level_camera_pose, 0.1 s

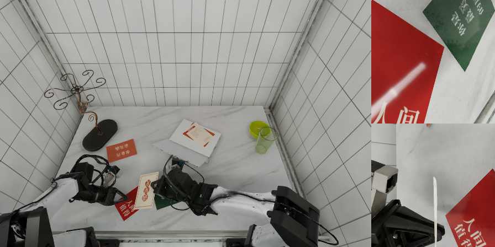R -126 729 309, -78 50 39, 54 84 0, 1. L -251 807 285, 77 64 7, 62 -70 -35, 8. Camera 876, 0 76 65, 100 0 0
R469682327422550539554584500001 L437702321577564507562430465008

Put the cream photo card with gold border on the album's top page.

R473678331424551541555583498000 L438701321577563507561429464009
